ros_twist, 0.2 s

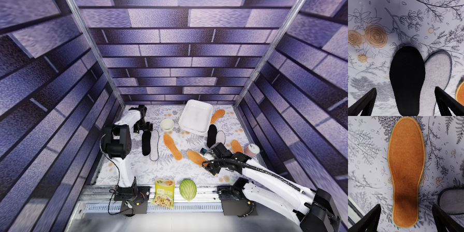R 150 -172 58, 21 26 -94, 79 -61 0, 82. L 390 287 61, 3 1 -100, 10 -99 -1, 94. Camera -56 59 798, 64 0 -77, -1 -100 0

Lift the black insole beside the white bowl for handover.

right_twist: {linear: {x: 0.001, y: 0.000, z: 0.002}, angular: {x: 0.00, y: 0.00, z: 0.00}}
right_gripper: {position: 0.080}
left_twist: {linear: {x: 0.000, y: -0.002, z: 0.002}, angular: {x: -0.01, y: 0.01, z: 0.00}}
left_gripper: {position: 0.094}
